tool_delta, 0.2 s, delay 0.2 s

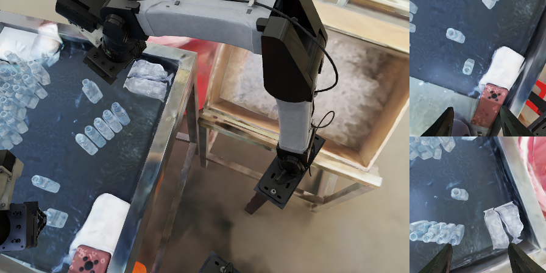R -199 561 397, -36 90 26, 58 -1 82, 67. L -308 541 59, -1 97 22, 100 0 6, 56. Camera 732, 0 93 37, 100 0 0

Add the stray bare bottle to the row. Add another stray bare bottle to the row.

R536468532499507503500 L509479526496497528499
